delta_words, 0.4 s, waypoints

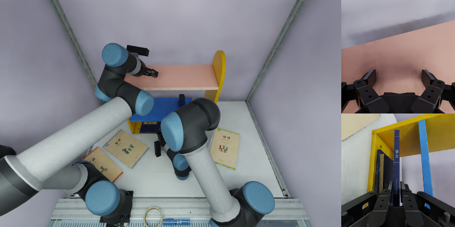R -86 799 523, -48 30 83, 1 -94 34, 12. L -121 466 651, 23 73 65, 94 0 -33, 78. Camera 898, -1 77 64, 100 1 0

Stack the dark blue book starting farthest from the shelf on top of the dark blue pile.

R down 5 away 34 tipaway 0 close 12 L down 10 near 2 tipnear 1 tipleft 1 open 1
